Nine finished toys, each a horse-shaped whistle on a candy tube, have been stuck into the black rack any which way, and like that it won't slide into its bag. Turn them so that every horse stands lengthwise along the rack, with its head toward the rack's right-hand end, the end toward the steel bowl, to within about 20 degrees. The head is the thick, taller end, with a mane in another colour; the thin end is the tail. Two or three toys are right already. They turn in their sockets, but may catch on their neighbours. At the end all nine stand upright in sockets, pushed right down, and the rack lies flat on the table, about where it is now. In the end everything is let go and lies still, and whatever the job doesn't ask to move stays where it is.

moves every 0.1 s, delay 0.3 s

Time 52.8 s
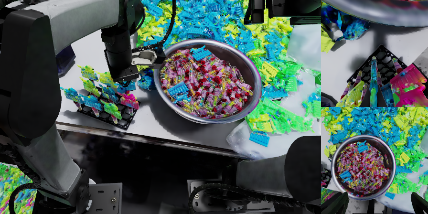C559 R558563349497588548600502503093 L481618344501600500515500401007

L500499500501520501500
L500499501501510500500
L500499500501505500500
L500499500501503500500
hold
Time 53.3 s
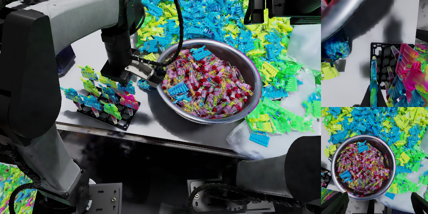C559 R558563349497588548600502503093 L479618344500600499467500406007

hold
hold
L500499500501500500524
L500499501500499500524
L501498501501500500513
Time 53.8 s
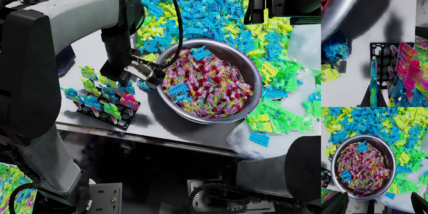C559 R558563349497588548600502503093 L479618344500600499463500407007

L502498502
L502498502
L502498502
L502477502
L501456501
L494445497
L484447489
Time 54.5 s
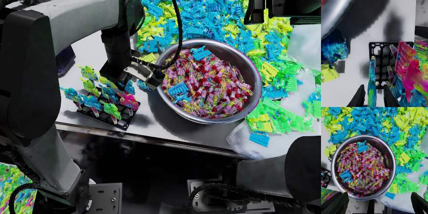C559 R558563349497588548600502503093 L479618343500600499463499407030

L476460479495500501500
L472468478494500502500
L481481482494501501500
L490489487495501501500
L496496492496501501500
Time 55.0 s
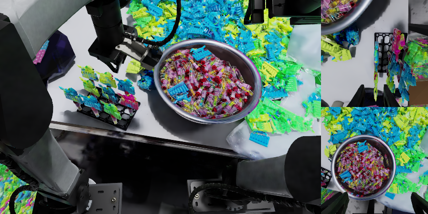C559 R558563349497588548600502503093 L476599344501600505464505407030

L498498495
L499498497
L499498498
hold
hold
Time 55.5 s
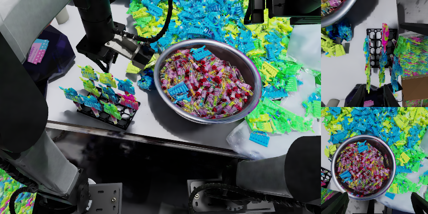C559 R558563349497588548600502503093 L472596341500600501464501407030

hold
hold
hold
L500502501
L500502501
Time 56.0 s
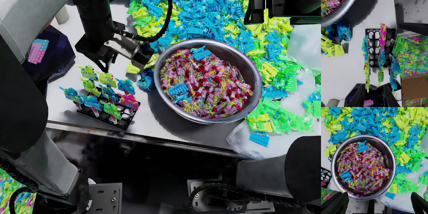C559 R558563349497588548600502503093 L472595340500600500464500407030

L500502501
L500502501
L500502501
hold
hold
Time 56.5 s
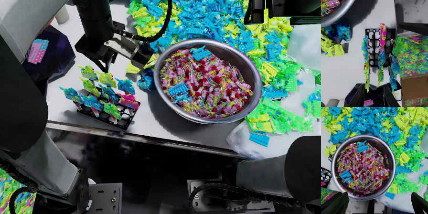C559 R558563349497588548600502503093 L472595340500600500464500407030

hold
hold
hold
hold
hold
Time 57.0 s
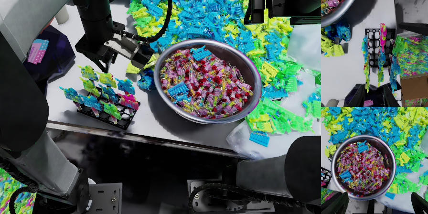C559 R558563349497588548600502503093 L472595340500600500464500407030

hold
hold
hold
hold
hold
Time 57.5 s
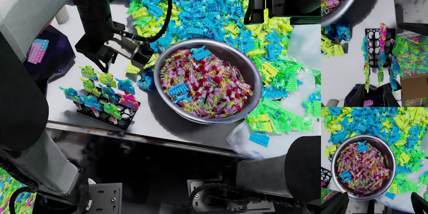C559 R558563349497588548600502503093 L472595340500600500464500407030

done
